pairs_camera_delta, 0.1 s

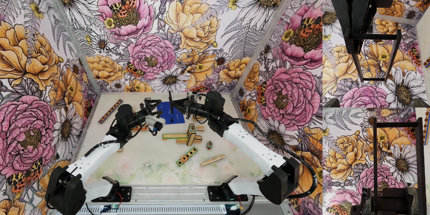R 60 -21 675, -90 -26 35, 6 72 69, 3. L -8 -2 697, 82 -43 38, 8 74 67, 70. Camera 866, 1 -64 -77

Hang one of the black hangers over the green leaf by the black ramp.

R: position x=+0 y=+1 z=+1 rotation rx=+0.4 ry=+0.2 rz=-0.2 grip=-3 | L: position x=+8 y=-2 z=+4 rotation rx=-1.0 ry=+0.3 rz=+0.8 grip=+1
